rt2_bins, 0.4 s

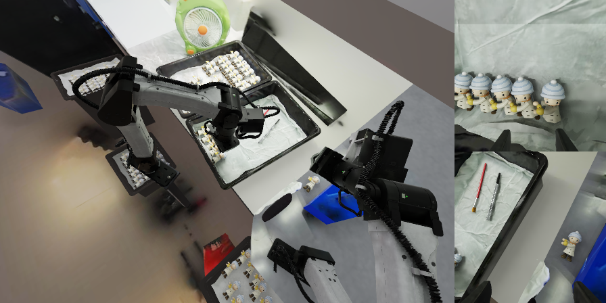R 237 -207 226, 51 30 -81, 10 -95 -29, 70. L 193 110 100, 7 18 -98, -46 -87 -19, 38. Camera -84 -90 721, 38 24 -90, 54 -84 0

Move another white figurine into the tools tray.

0 128 128 128 128 128 128 65 121 119 123 129 127 127 148
